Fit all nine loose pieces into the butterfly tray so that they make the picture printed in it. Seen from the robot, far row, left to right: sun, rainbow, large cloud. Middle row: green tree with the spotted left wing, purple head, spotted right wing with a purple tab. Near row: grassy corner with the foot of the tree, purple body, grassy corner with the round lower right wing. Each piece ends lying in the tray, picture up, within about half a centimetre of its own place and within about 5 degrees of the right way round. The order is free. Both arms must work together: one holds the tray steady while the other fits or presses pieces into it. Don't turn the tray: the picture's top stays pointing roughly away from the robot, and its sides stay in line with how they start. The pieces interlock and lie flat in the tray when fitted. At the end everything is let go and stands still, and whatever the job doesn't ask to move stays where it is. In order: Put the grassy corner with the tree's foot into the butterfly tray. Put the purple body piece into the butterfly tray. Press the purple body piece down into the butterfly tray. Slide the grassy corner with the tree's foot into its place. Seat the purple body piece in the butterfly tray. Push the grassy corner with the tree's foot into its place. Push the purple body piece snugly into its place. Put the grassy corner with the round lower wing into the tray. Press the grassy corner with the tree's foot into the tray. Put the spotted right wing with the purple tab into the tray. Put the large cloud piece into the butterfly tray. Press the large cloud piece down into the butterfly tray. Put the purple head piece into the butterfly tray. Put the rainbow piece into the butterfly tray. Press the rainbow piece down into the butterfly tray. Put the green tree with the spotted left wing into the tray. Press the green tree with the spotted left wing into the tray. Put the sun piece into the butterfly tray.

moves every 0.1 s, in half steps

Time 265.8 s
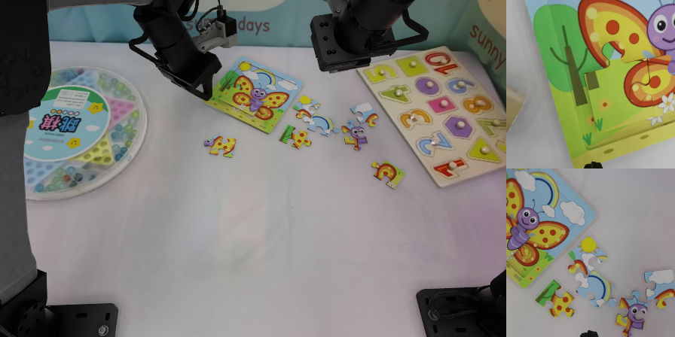C560 R535598351493593536597499524000 L487628361532595505573478435000

R420530532506496502500 L512454518507472473500
R436528526 L510454517508478475500
R439530523503498499500 L510454517509478473500
R435528527504498502500 L512454518509476473500
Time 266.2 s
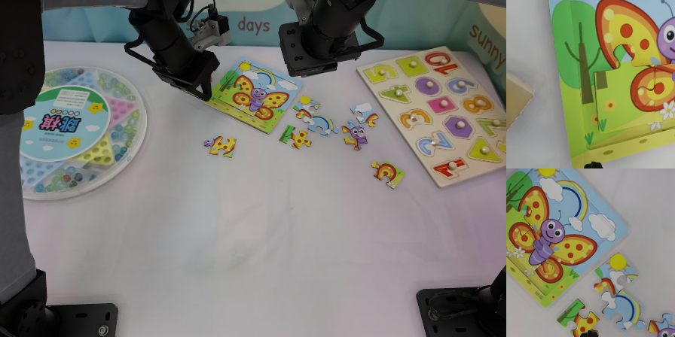C560 R525604354491593535596499527000 L486629361536593505579472445000

R421534530504496502500 L511456515507474473500
R438532520 L512454518510478476500
R441538517501496498500 L511452520509476473500
R438540520502496501500 L512452518507474473500
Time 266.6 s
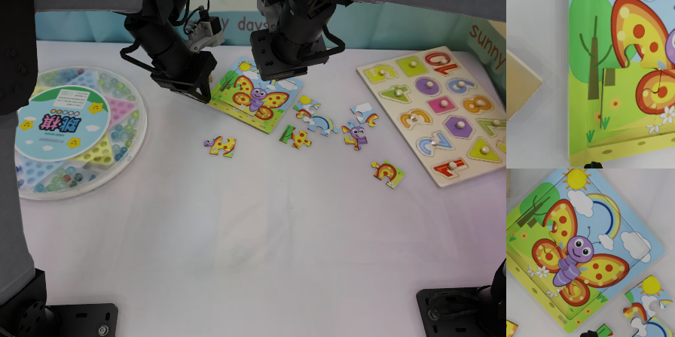C560 R515609357490594534595499530000 L486629360539592505584467456000

R432544524502496501500 L510454517507472473500
R442558515 L510454517504468469500
R458558509500496500500 L512454518504466469500
R471550508 L513454521504470469500
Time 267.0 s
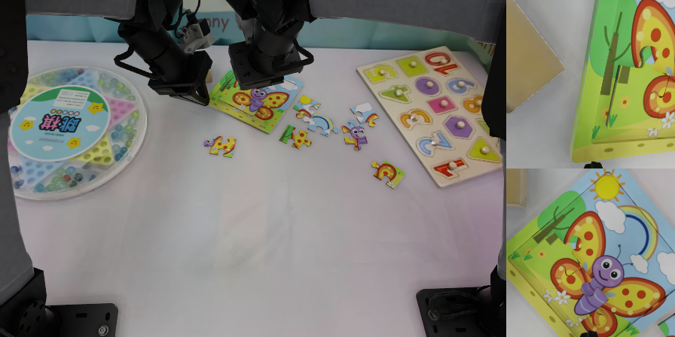C560 R508617359489594533595499532000 L486630360544590506587460472000

R480544507 L512452522506472470500
R484544502 L512452522505474472500
R490546498 L511452520507478473500
R494550493 L511450520508480475500
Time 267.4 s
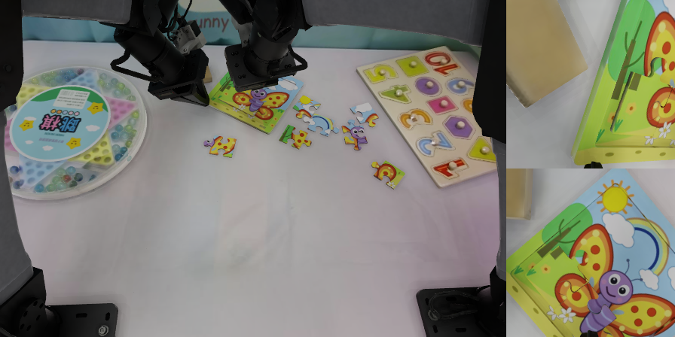C560 R506620361487593535595501532000 L486630360548588507588454486000

R497550490 L511450520512484477500
R497542490 L511452520507478473500
R497536490 L510454517502470468500
R497532490 L510456519497464466500
